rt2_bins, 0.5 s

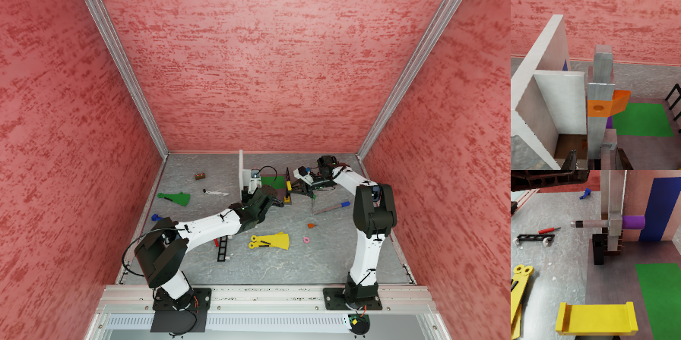R 392 -105 145, -4 93 -35, 100 4 -2, 18. L 367 50 207, 93 4 -37, 4 -100 0, 28. Camera -126 56 892, 64 -1 -77, 0 -100 1

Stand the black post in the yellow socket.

0 128 124 122 129 124 128 255 128 128 128 128 128 128 176
